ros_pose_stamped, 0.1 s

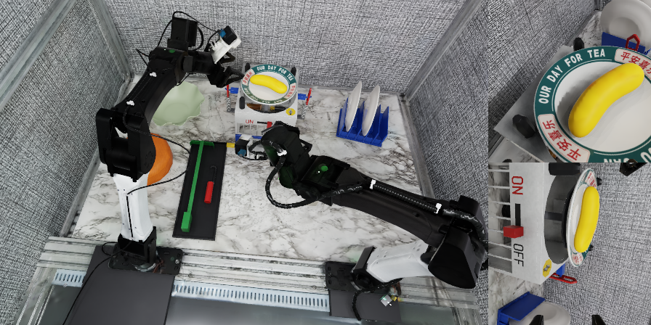R 304 -36 274, 92 13 -37, 37 6 93, 31. L 518 99 284, 45 -77 -46, -88 -46 -10, 69. Camera -161 22 871, 51 3 -86, 9 -100 1
right_pose: {position: {x: 0.3036, y: -0.0357, z: 0.2744}, orientation: {x: 0.540, y: 0.627, z: 0.425, w: 0.368}}
right_gripper: {position: 0.0311}
left_pose: {position: {x: 0.5181, y: 0.0995, z: 0.2838}, orientation: {x: 0.716, y: -0.463, z: 0.466, w: 0.234}}
left_gripper: {position: 0.0694}

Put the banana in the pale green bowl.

right_pose: {position: {x: 0.3036, y: -0.0357, z: 0.2745}, orientation: {x: 0.540, y: 0.626, z: 0.425, w: 0.368}}
right_gripper: {position: 0.0309}
left_pose: {position: {x: 0.5211, y: 0.0912, z: 0.2685}, orientation: {x: 0.723, y: -0.478, z: 0.441, w: 0.232}}
left_gripper: {position: 0.0700}
